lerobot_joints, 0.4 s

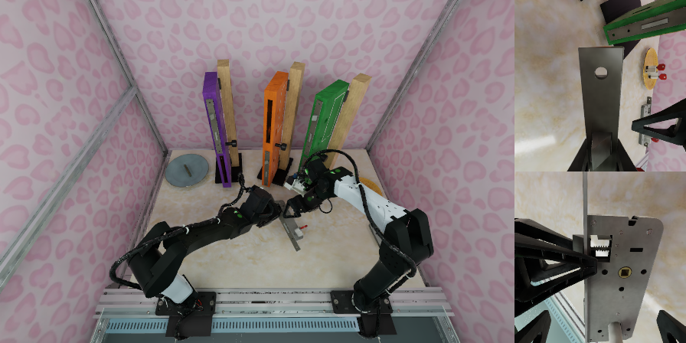R joints 24 97 78 -61 -34 -5, 275 -78 151, -9 57 -81, 51 -68 -54, 92. L joints -46 89 52 -1 6 -69, 292 -23 133, 46 -63 -63, 14 -65 75, 20. Camera -111 59 883, 63 0 -78, -1 -100 0
{"right_j1.pos": 24.3, "right_j2.pos": 96.9, "right_j3.pos": 78.4, "right_j4.pos": -60.8, "right_j5.pos": -33.9, "right_j6.pos": -5.0, "right_grip.pos": 99, "left_j1.pos": -46.0, "left_j2.pos": 89.1, "left_j3.pos": 52.1, "left_j4.pos": -1.4, "left_j5.pos": 6.0, "left_j6.pos": -69.1, "left_grip.pos": 21}

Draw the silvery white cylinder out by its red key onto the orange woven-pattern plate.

{"right_j1.pos": 22.5, "right_j2.pos": 96.3, "right_j3.pos": 80.7, "right_j4.pos": -69.4, "right_j5.pos": -33.3, "right_j6.pos": -9.7, "right_grip.pos": 100, "left_j1.pos": -46.0, "left_j2.pos": 86.7, "left_j3.pos": 51.9, "left_j4.pos": 3.0, "left_j5.pos": 6.2, "left_j6.pos": -70.8, "left_grip.pos": 0}
